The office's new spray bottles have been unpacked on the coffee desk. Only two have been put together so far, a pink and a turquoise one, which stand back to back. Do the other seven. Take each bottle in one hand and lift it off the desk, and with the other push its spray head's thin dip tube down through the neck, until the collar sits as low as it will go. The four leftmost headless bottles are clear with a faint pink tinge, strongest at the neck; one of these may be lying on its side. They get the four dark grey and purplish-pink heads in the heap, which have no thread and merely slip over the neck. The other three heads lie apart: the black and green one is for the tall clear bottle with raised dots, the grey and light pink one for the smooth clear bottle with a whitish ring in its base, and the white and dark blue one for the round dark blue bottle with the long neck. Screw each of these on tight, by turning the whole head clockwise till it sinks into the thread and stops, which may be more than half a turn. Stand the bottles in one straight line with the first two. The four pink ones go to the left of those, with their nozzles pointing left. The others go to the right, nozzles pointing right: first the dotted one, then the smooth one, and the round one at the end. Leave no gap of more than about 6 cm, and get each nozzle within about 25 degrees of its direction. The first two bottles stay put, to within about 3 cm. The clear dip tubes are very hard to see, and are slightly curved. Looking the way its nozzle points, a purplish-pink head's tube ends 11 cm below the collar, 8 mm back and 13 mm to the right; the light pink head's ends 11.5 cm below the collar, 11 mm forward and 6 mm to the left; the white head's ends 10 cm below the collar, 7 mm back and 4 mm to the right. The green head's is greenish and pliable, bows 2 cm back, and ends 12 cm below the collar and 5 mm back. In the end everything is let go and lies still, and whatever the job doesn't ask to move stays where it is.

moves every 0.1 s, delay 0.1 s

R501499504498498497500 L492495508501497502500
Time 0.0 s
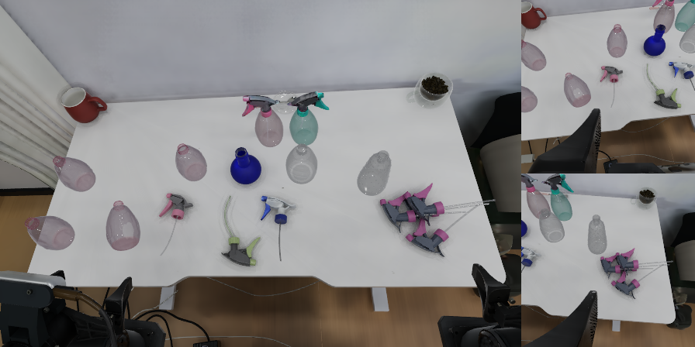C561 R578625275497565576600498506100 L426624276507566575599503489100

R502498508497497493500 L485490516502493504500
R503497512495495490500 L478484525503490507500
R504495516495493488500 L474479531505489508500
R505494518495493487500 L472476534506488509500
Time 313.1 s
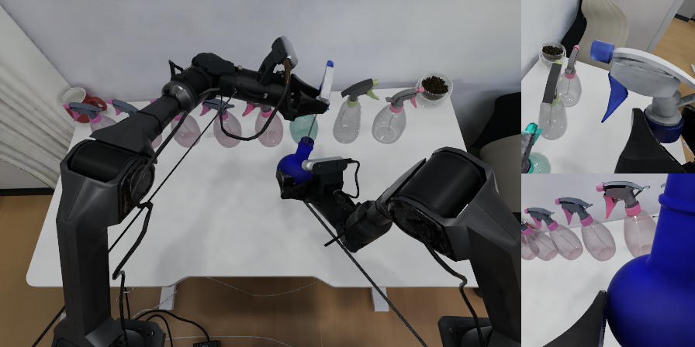C561 R506673343454542578587540530086 L521632359591541500513471405034

hold
R500498501 L500503497
R501496501 L499506494
R502492503 L497513491
R503488504 L496518490
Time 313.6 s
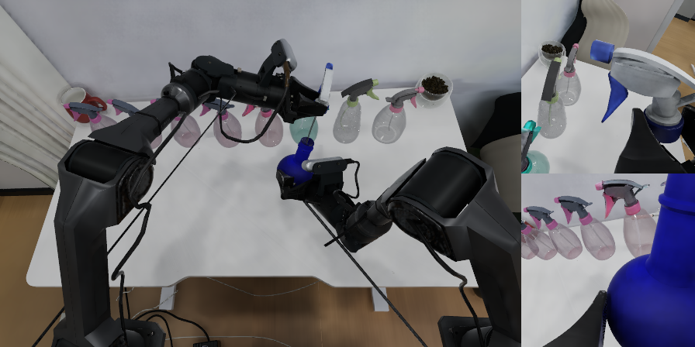C561 R506674343454542578587540530086 L520633358591541500513471405034

R503485505 L494522490
R505485505 L493523491
R504489504 L493523492
R503492502 L493522492
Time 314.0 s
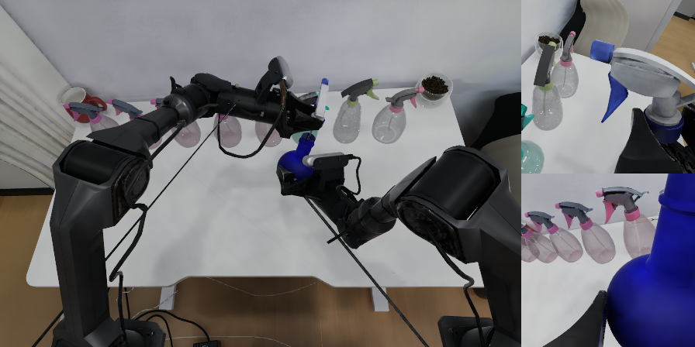C561 R506671344454542578587541529086 L518640354591541500513471405034

R502495500 L495517494
R502496500 L496512496
R502496500 L498508500
R501496500 L499507503
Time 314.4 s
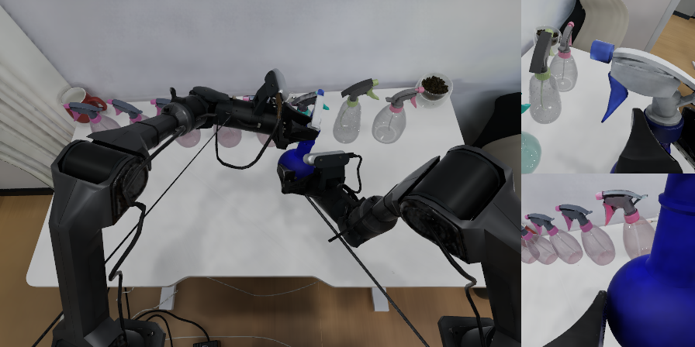C561 R506670344454542578587541529086 L516645352591541500513472405034

R501497500 L498505502
L496504500
L497502497
L498501494
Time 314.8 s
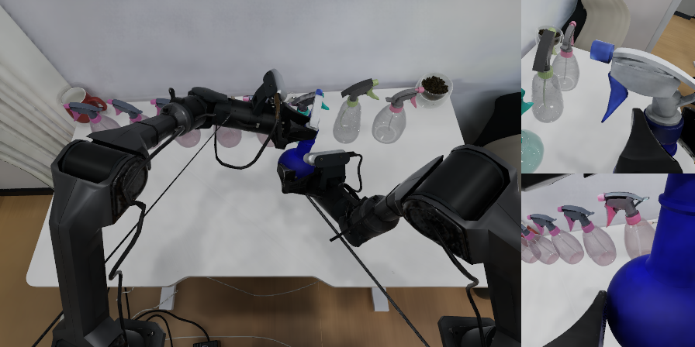C561 R506669344454542578586540530086 L516645353591541501513472405034

L500501493
R501499501 L503501493
R501498502 L505504495
R501498502 L505506498
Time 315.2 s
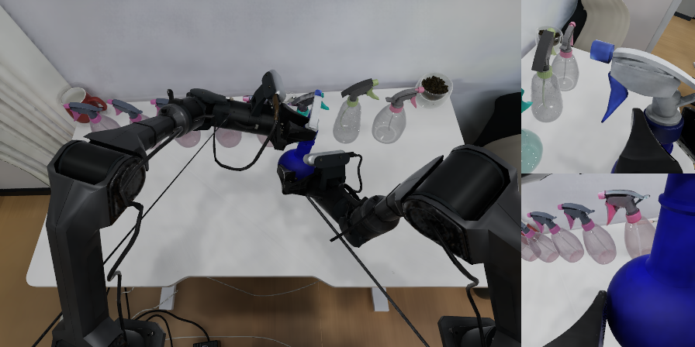C561 R506669344453542578587540530086 L515645352591541501514472405034

L504507500
L503508501
L501508499
L499508496
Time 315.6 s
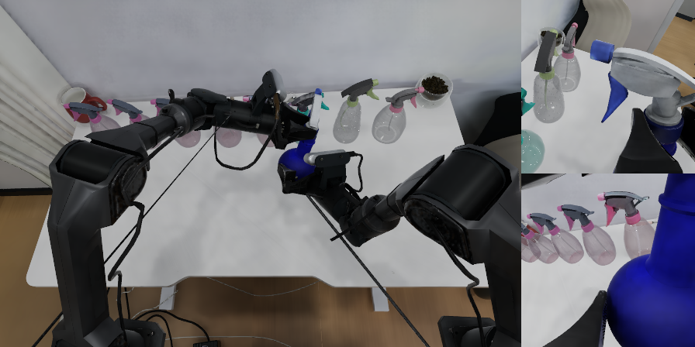C561 R507669344454542578587540530086 L516645353591540502514472405034

L498508495
L499509495
L499509495498503501490
L500509494498503501490
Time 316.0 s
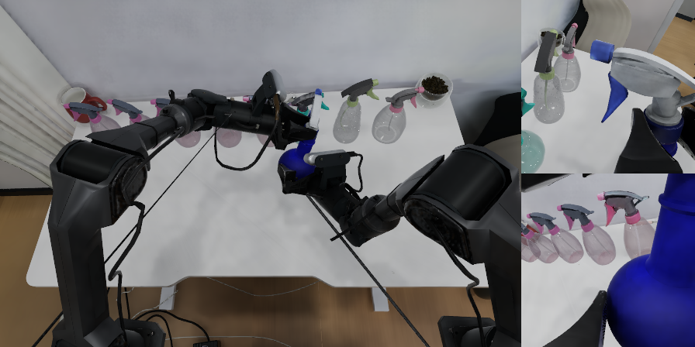C561 R507669344454542578587540530086 L516645353592540502514472405034

L500508494498503501490
L500508495498502501490
L500508495498502501490
L500508495498503501490
L500508495
L500506496
L500501498
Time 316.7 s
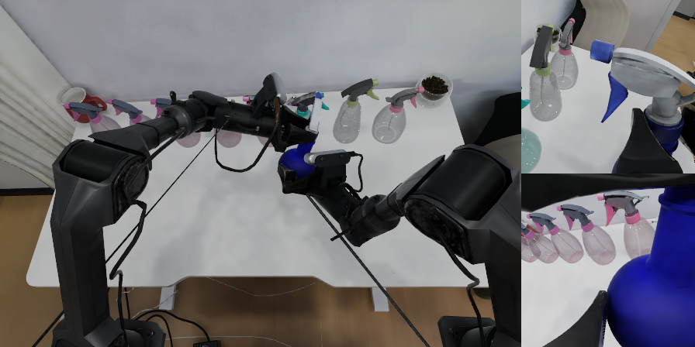C561 R507669344454542578587540530086 L516647352591541500513471405034

L500501498
L500501498
L500501498
hold
L500501499500500500517
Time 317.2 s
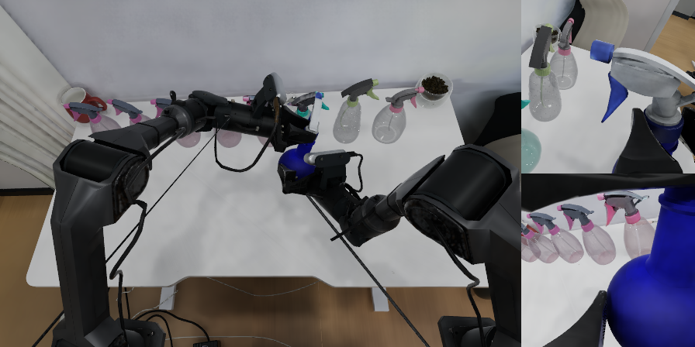C561 R507669344453542578587540530086 L516647352591541500512471405034

L500501500500500500517
L497499500500500500514
L495497503
R498503499501500498490 L483490503
